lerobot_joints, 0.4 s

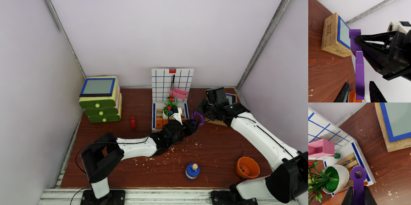R joints 22 82 73 -37 10 51, 376 -181 224, 64 10 -76, -39 -82 -43, 14. L joints -58 101 58 33 -5 -67, 295 -135 218, 59 -79 -19, -22 -38 90, 30. Camera -117 54 883, 63 2 -78, 1 -100 -1
{"right_j1.pos": 22.1, "right_j2.pos": 82.1, "right_j3.pos": 72.8, "right_j4.pos": -37.5, "right_j5.pos": 9.6, "right_j6.pos": 50.8, "right_grip.pos": 16, "left_j1.pos": -57.6, "left_j2.pos": 101.5, "left_j3.pos": 58.3, "left_j4.pos": 33.2, "left_j5.pos": -4.6, "left_j6.pos": -66.9, "left_grip.pos": 34}

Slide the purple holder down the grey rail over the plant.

{"right_j1.pos": 22.1, "right_j2.pos": 82.1, "right_j3.pos": 72.7, "right_j4.pos": -37.5, "right_j5.pos": 9.6, "right_j6.pos": 50.8, "right_grip.pos": 0, "left_j1.pos": -57.6, "left_j2.pos": 101.5, "left_j3.pos": 58.2, "left_j4.pos": 33.3, "left_j5.pos": -4.6, "left_j6.pos": -67.0, "left_grip.pos": 0}
